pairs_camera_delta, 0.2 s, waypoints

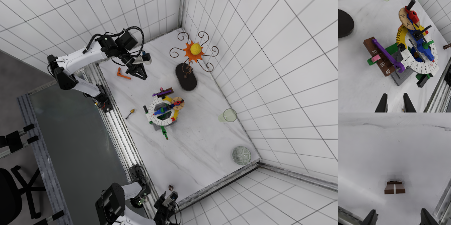R -2 488 819, 29 -20 94, 81 57 -12, 54. L -137 -199 783, 61 61 51, -23 75 -62, 19. Camera 976, 0 -17 -98

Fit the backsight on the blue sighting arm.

R: position x=-7 y=+1 z=+11 rotation rx=+2.3 ry=+0.2 rz=-2.4 | L: position x=+0 y=+0 z=+0 rotation rx=+0.1 ry=+0.3 rz=+0.5 grip=-1
